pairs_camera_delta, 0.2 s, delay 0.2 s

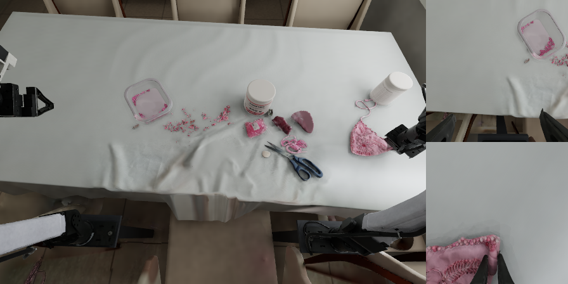R 658 19 749, 29 28 92, 52 76 -39, 9. L -445 -87 494, 2 -4 100, 100 -1 -2, 92. Camera 712, 0 -42 -91

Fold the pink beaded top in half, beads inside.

R: position x=+16 y=-27 z=+5 rotation rx=+1.6 ry=-6.5 rz=-12.3 grip=-6 | L: position x=+0 y=+0 z=+0
